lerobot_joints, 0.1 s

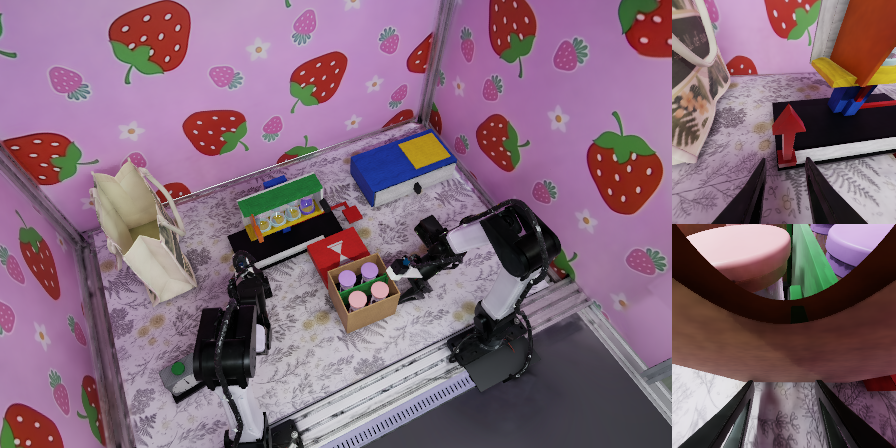R joints 4 93 29 -20 -58 -80, 205 -149 27, 0 84 -54, 100 -3 -4, 61. L joints -23 107 29 58 -14 -5, 411 180 60, 93 -12 -34, -12 -99 1, 40. Camera -185 196 1096, 50 -24 -83, -43 -90 -1
{"right_j1.pos": 4.0, "right_j2.pos": 92.7, "right_j3.pos": 29.2, "right_j4.pos": -20.1, "right_j5.pos": -57.8, "right_j6.pos": -79.8, "right_grip.pos": 65, "left_j1.pos": -22.5, "left_j2.pos": 107.3, "left_j3.pos": 28.7, "left_j4.pos": 58.3, "left_j5.pos": -14.3, "left_j6.pos": -5.4, "left_grip.pos": 42}

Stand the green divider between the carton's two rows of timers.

{"right_j1.pos": 3.8, "right_j2.pos": 92.6, "right_j3.pos": 30.3, "right_j4.pos": -20.3, "right_j5.pos": -57.2, "right_j6.pos": -80.4, "right_grip.pos": 63, "left_j1.pos": -22.5, "left_j2.pos": 107.3, "left_j3.pos": 28.7, "left_j4.pos": 58.3, "left_j5.pos": -14.3, "left_j6.pos": -5.4, "left_grip.pos": 43}
